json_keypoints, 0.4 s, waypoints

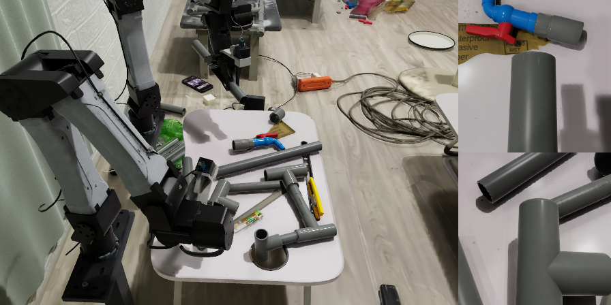R 209 -104 42, 25 78 -57, 94 -33 -3, 47. L 246 273 130, 25 -43 -87, -85 -53 2, 27. Camera 275 -654 653, -3 77 -64, 100 4 0
{"right": {"points": [178.2, -197.3, 110.8, 177.0, -92.6, 43.4, 240.4, -114.5, 41.5]}, "left": {"points": [216.1, 325.1, 233.6, 226.6, 261.0, 130.1, 266.1, 285.6, 129.3]}}

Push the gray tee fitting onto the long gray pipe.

{"right": {"points": [180.4, -196.7, 86.3, 181.2, -93.7, 16.3, 243.8, -116.0, 15.7]}, "left": {"points": [215.2, 324.2, 233.0, 237.1, 267.7, 129.0, 254.0, 278.3, 128.7]}}
